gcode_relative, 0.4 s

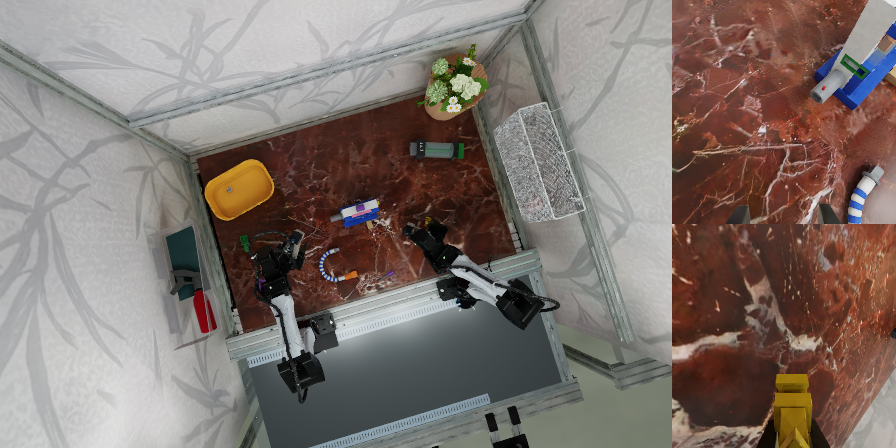R 255 -253 47, 58 -31 -75, 68 -32 66, 15. L 318 236 143, 49 -56 -67, -69 -72 9, 35. Camera 285 116 1378, 5 -1 -100, -27 -96 0

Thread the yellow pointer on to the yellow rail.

T1 G91 G1 X16.1 Y35.8 Z-6.4 A-6.8 B1.2 C2.8 S9.3
T2 G91 G1 X0.0 Y0.0 Z0.0 A0.0 B0.0 C0.0 S36.3
